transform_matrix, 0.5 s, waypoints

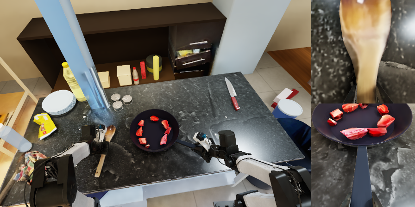R 276 -156 67, 47 70 -55, 83 -56 -1, 25. L 329 321 16, 44 -11 -89, -15 -99 4, 26. Camera -94 34 867, 65 0 -76, -4 -100 -3
right matrix: 0.319 0.825 0.466 0.276 0.445 -0.564 0.696 -0.156 0.837 -0.015 -0.547 0.067; gripper: 0.025
left matrix: 0.886 -0.154 0.437 0.329 -0.119 -0.987 -0.108 0.321 0.448 0.043 -0.893 0.016; gripper: 0.026

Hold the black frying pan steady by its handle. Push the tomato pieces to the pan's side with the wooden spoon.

right matrix: 0.316 0.824 0.470 0.277 0.444 -0.566 0.694 -0.156 0.838 -0.010 -0.545 0.068; gripper: 0.056
left matrix: 0.884 -0.146 0.443 0.330 -0.115 -0.989 -0.095 0.323 0.452 0.033 -0.891 0.016; gripper: 0.056
